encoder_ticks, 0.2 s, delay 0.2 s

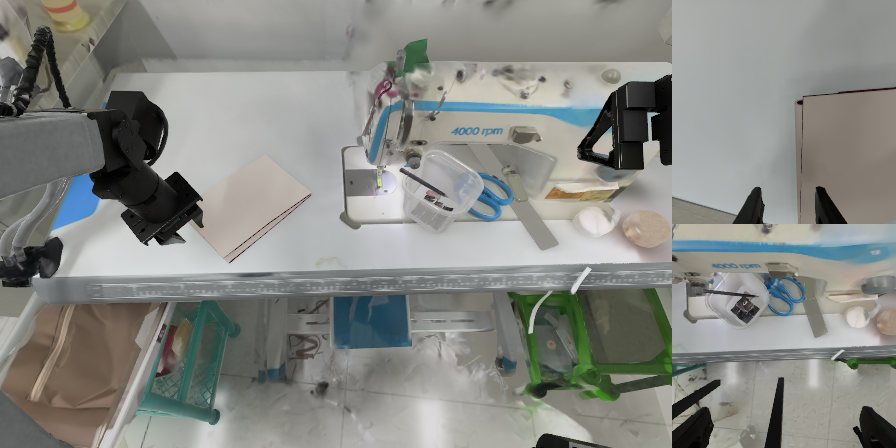R joints -13 78 97 -83 -6 -10, 280 -299 309, 46 -1 -89, -3 -100 0, 93. L joints -2 110 71 -45 7 -44, 364 214 33, 10 -13 -99, 66 -74 17, 34. Camera 53 -4 566, 51 -4 -86, -3 -100 2
1895,2931,3153,1106,1984,1930,93,2021,3297,2860,1533,2131,1543,34

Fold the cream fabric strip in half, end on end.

1895,2931,3153,1106,1984,1930,93,1995,3311,2857,1556,2125,1494,36
